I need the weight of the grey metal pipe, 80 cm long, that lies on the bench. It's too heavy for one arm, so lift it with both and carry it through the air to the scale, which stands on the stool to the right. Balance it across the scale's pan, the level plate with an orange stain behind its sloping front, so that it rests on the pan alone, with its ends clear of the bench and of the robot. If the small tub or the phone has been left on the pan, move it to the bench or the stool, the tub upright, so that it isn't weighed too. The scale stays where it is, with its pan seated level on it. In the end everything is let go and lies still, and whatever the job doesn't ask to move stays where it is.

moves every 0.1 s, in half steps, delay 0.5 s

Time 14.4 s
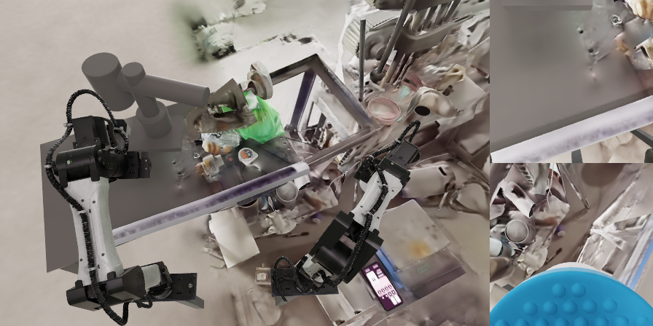C559 R602705361527588539582500443078 L423667352500587549600499502094

R449524526494492501500
R450524532494492501500
R442522542494488501500
R455522535494492501500
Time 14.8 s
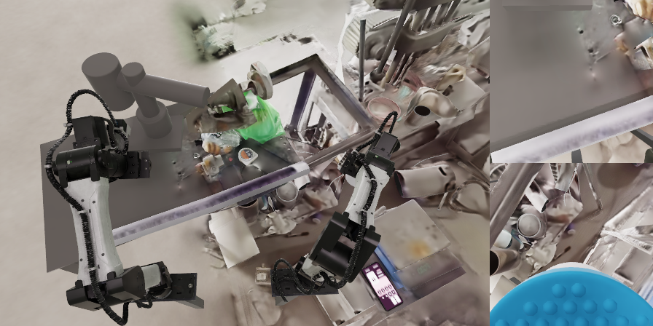C559 R591705368523588541587500451078 L423667352500587549600499502094

R458522541494492501500
R457520545494492499500
R446520555494488499500
R456520543494490499500
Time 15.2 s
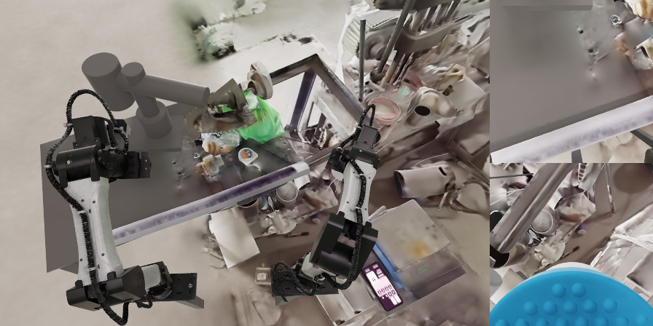C559 R580705373519588543592500460078 L423667352500587549600499502094

R458522543494490499500
R456522543494490499500
R444522553494488499500
R454524544494490499500
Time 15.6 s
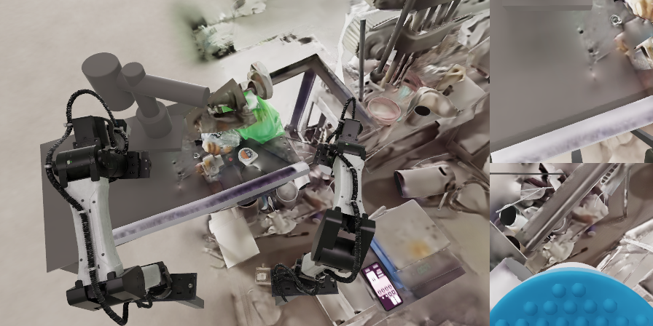C559 R570705380514588545595500469078 L423667352500587549600499502094

R456526543494490499500
R455526546493490497500
R442526554493486497500
R452528544494490499500
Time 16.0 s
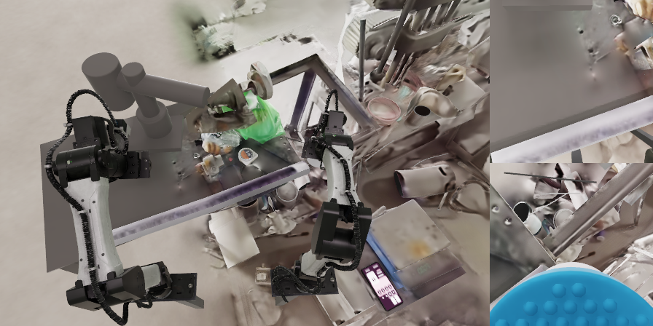C559 R561705387510588546598501478078 L423667352500587549600499502094

R454534542494494499500
R454538544491498497500
R447540551493498497500
R456564543493500497500
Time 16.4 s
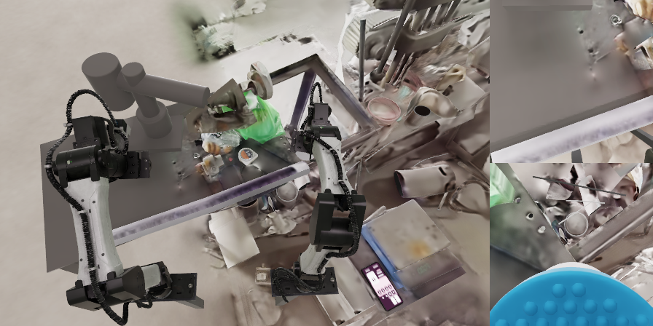C559 R551705395506588547599500487078 L423667352500587549600499502094

R474586528493504497500
R497600521495508497500
R507606517497508496500
R510606511497506496500
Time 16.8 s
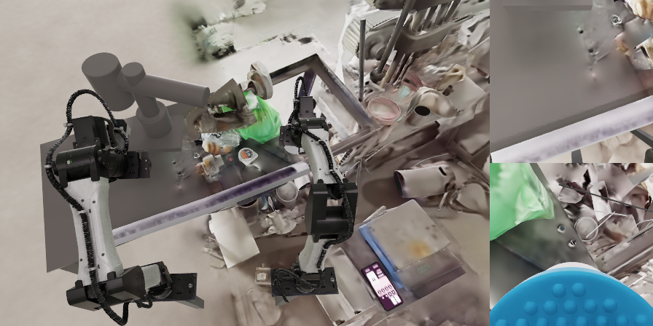C559 R541706402503588547600500494078 L423667352500587549600499502094

R508584513498506498500
R508572515
R506564515
R507570509
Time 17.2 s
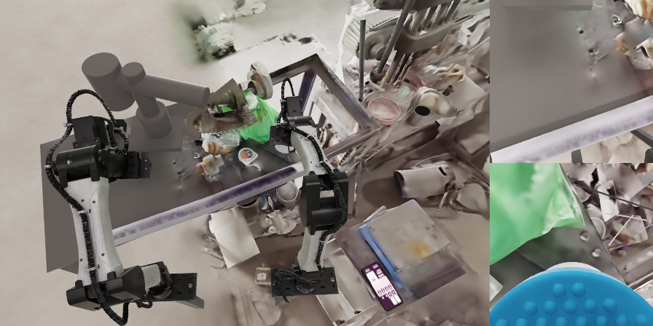C559 R537714403502589545600500495078 L423667352500587549600499502094

R509574505495504497500
R509570503495504497500
R509566503495504497500
R509564503497504496500
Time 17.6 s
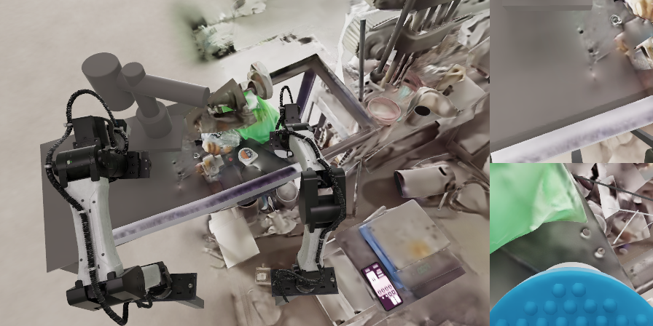C559 R537720404502589546600501494078 L423667352500587549600499502094

R509564503495504497500
R508566501495504497500
R508560501495504497500
R510554498495504497500
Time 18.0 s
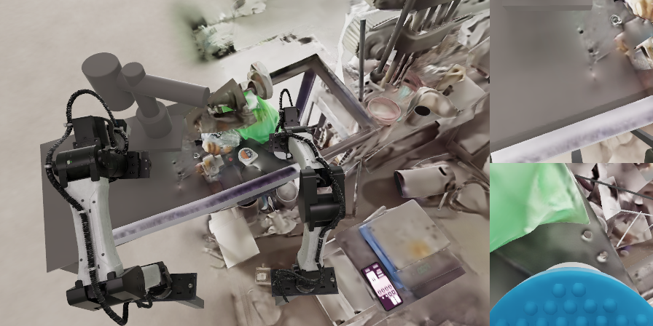C559 R537724405502589546600501494078 L423667352500587549600499502094

R508550499495504497500
R510550498495504497500
R510550496493504497500
R510550496493504497500
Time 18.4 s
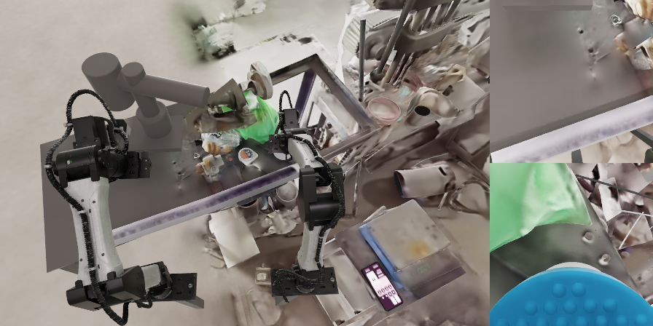C559 R537726405502589546600501494078 L423667352500587549600499502094

R507544495493504497500
R508526497
R504506501
R504504499
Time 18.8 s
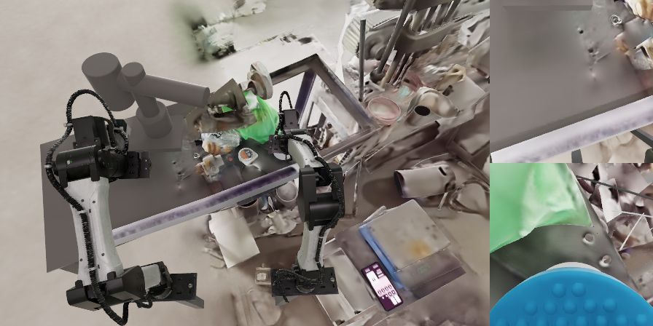C559 R537727405502588547600501494078 L423667352500587549600499502094

R502504500
R502504498
R502504498
R502504498
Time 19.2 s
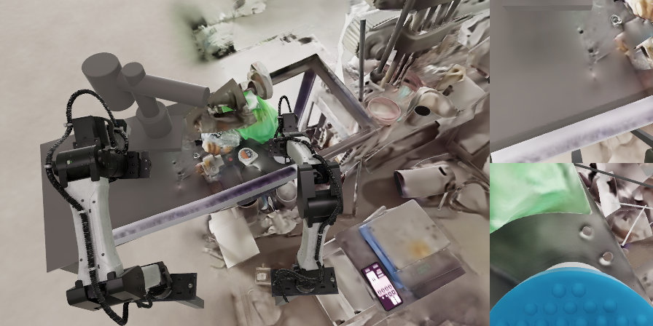C559 R537732405504589545600499493078 L423667352500587549600499502094

R502504498
R500504498
R500504498
R500504498
R502504498
R500504498498500500517 L500500500500500500492
R500504498498500500517 L500500500500500500492
R500502498498500500510 L500500500500500500495
R500494498
R500492500
R500492500
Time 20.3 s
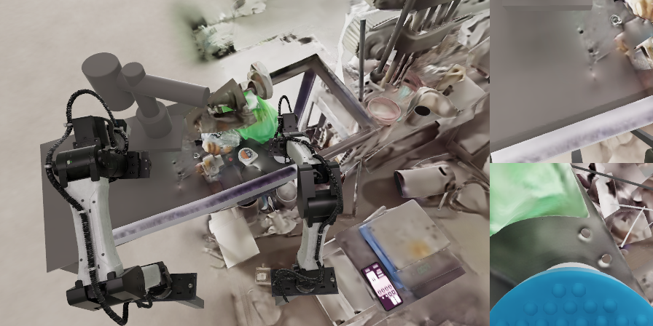C559 R538732405504589545600499492084 L423667352500587549600499502090

R500492500
R498492498
R498492498
R500492500
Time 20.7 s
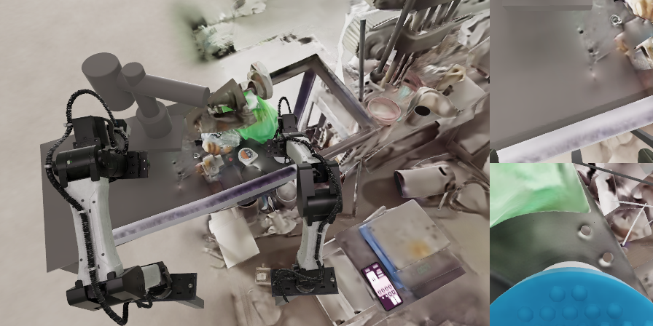C559 R538733405504590544600499492093 L423667352500587549600499502086

R501478492 L497514492498510502500
R499462482 L494528485496520503500
R495440466 L492550475495534505500
R495418456 L493558467497546505500
R495416440506502501500 L497556466499556506500
R490432427502506502500 L499552470501562506500
R489462415499520504500 L504550475503562506500
R489480417499534508500 L504550477503560506500
R493492418502546510500 L506546477505556505500
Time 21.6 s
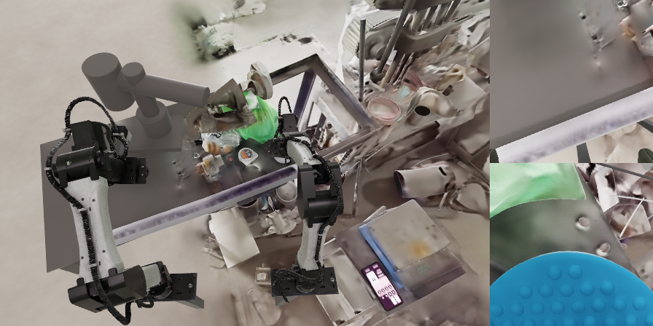C559 R538728402504590544600499492093 L420676348503591542600500494086

R498494421504552512500 L504544477505554505500
R500492425506556513500 L504546475503554504500
R500492425508558513500 L504548475503554504500
R500494425508558513500 L506552477500554502500
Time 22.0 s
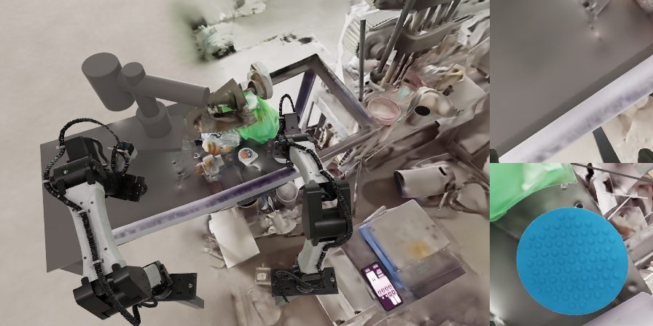C559 R536718392506588546599502485093 L418686343511593536595500470086

R502496425508558511500 L507554479500552502500
R500500425508560511500 L507556479498552500500
R496504426508560511500 L505560481496550501500
R484514440506560511500 L505564481496550499500
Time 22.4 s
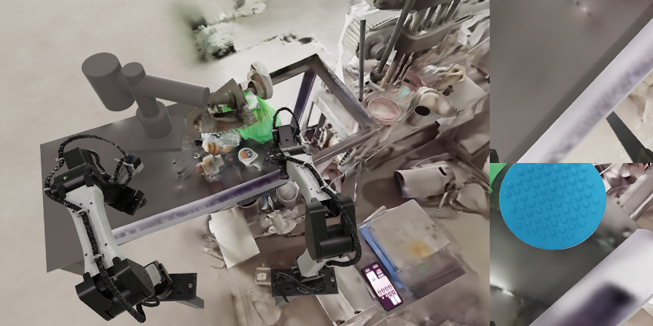C559 R535718381511588546592508461093 L416694339516594531586502449086

R474520453506562511500 L503566479494550499500
R472526478506560509500 L503564481494546501500
R477532494503556508500 L503556483494542501500
R485526506503548504500 L503548483494536501500
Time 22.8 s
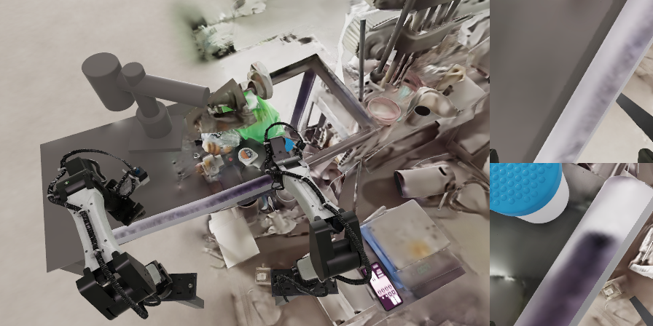C559 R532717371518587546578516439093 L415703336519595525572504431086

R486508516507538503500 L504540485494530501500
R486500516506528501500 L506536485494526501500
R490502512504522499500 L508532485492522499500
R493506507500516498500 L507530483491518497500
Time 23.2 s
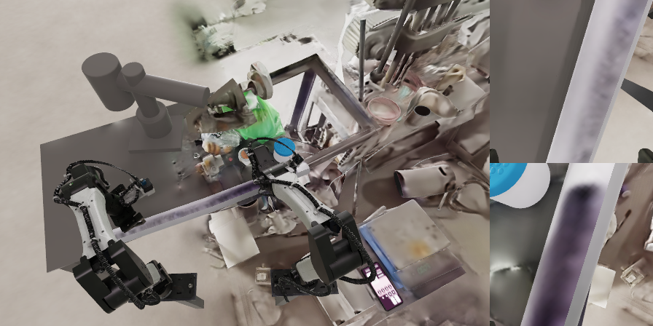C559 R526721367523588542558523422093 L415712334523595519556502418086

R495506505499514496500 L509528482491518497500
R495506505499512494500 L511528480491516497500
R493504505499510494500 L511526480490516498500
R496504501497508494500 L513522482491514495500
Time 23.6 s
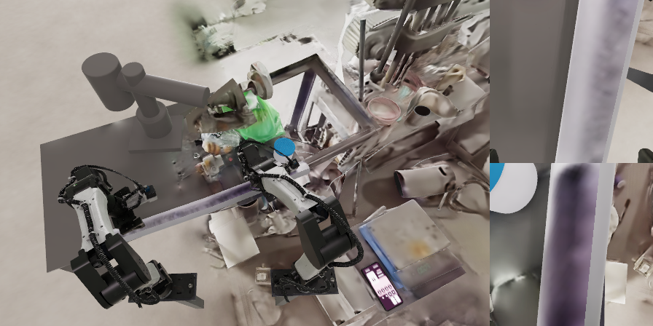C559 R523723370526587542544528414093 L414717334522596516547504412086

R502502498497504494500 L514518484491510495500
R505500495497502492500 L516514483491508493500
R505500495497500492500 L517512481491508493500
R505500495497500492500 L517510481491506493500
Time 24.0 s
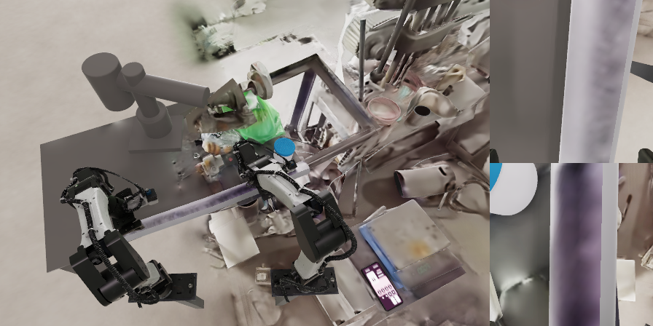C559 R521724372527587541538529412093 L413719334522597514541504409086

R505500495496500490500 L517510481491506493500
R505500495497500492500 L516508483491506493500
R503500495497500494500 L514506486493504495500
R504500497 L512502486493502495500
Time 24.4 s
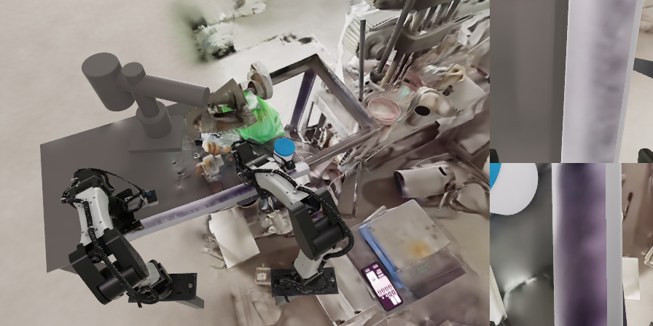C559 R521724372527587540536530411093 L413720334522597513540504408086

L510500486495500497500
L507498491
L503498495
L502496498
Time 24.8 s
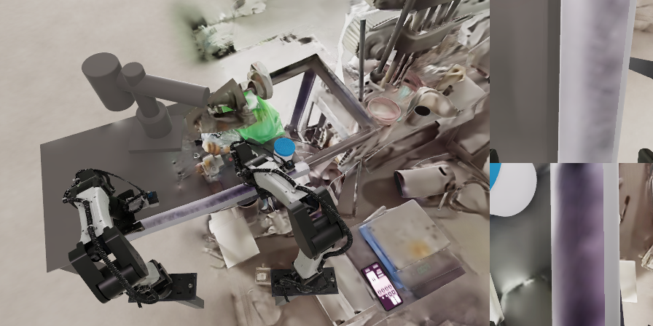C559 R521724372530587539537528411093 L413722333523597511537502407086

hold
hold
hold
hold
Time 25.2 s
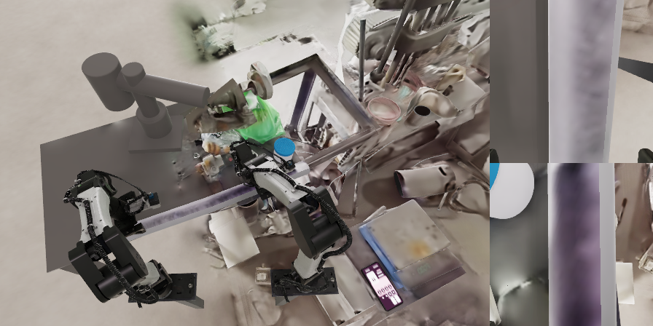C559 R521724371531587539537527411093 L415722332525596509537499407086

hold
hold
hold
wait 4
R498522502496500499493 L500526500
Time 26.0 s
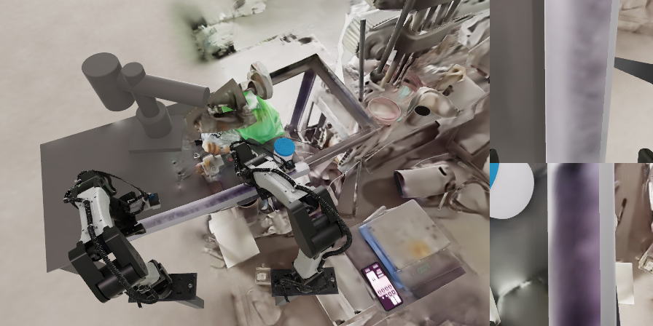C559 R521724371531587539537527411093 L415722331525596509537499407086

R497538505491500497493 L500546498
R497548507489500496500 L500560500
R496542511491500497500 L491554509
R494530513496500501500 L487546518507500505500
R492522515498500502500 L487542518507500503500
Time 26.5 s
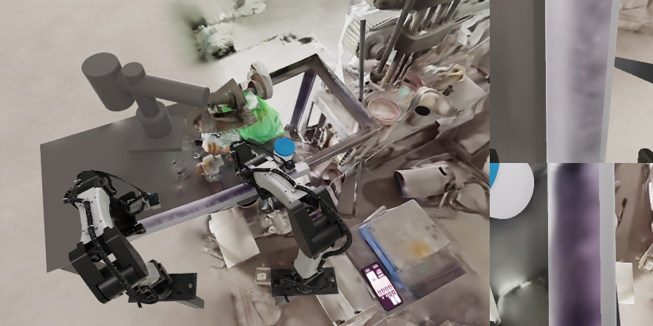C559 R521725371531587539537526411091 L415722331525596509537499407086

R492518513 L488538516
R494516513499500504500 L490536514
R494516513 L490532514
R494516513499500504500 L490532512
